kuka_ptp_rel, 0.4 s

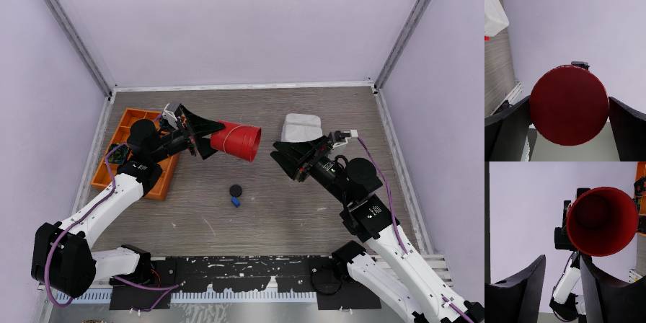R joints 29 38 40 2 -12 92, 219 -102 363, 74 67 6, 2 7 -100, 37. L joints -22 72 48 24 39 -89, 298 45 316, 49 -87 -1, 1 -1 100, 81. Camera -141 -35 952, 49 3 -87, -1 -100 -4

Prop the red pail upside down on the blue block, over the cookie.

R: PTP_REL {A1 -0.44, A2 -0.31, A3 1.49, A4 -1.84, A5 -0.60, A6 -0.16}
R: GRIP(36.4)
L: PTP_REL {A1 -0.70, A2 3.62, A3 10.02, A4 -20.76, A5 1.21, A6 21.56}
L: GRIP(40.0)
